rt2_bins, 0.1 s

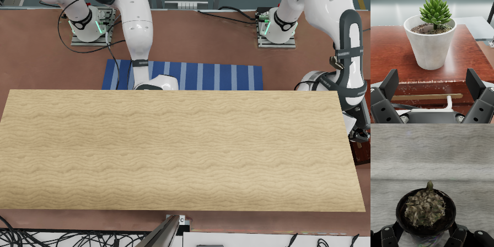R 727 -51 95, 88 0 -48, 0 -100 1, 68. L 611 689 270, 1 95 -30, 100 -1 -1, 88. Camera 880 27 1034, -32 -1 -95, -1 100 -1

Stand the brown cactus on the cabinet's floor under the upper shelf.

0 128 129 127 128 128 128 172 127 134 126 128 128 128 0
